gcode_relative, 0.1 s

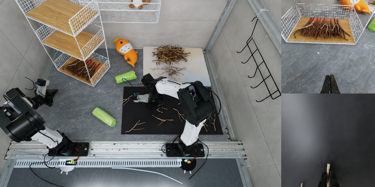R 248 -126 22, -1 10 -100, 98 -21 -3, 4. L 301 413 106, 81 -41 -42, -45 -89 2, 0. Camera -173 -47 891, 51 -2 -86, 0 -100 3

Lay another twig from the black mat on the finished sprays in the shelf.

T1 G91 G1 X5.6 Y7.1 Z12.7 A0.3 B-0.1 C-7.5 S0.0
